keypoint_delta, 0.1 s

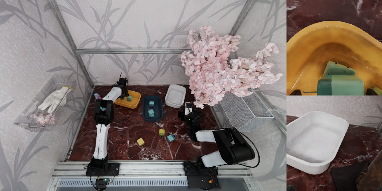R 333 760 492, 11 28 95, 98 -20 -5, 93. L -197 825 684, -18 86 47, 94 1 33, 73. Camera 879, 0 77 64, 100 0 0

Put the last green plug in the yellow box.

R500500500 L497459489495505492503500497
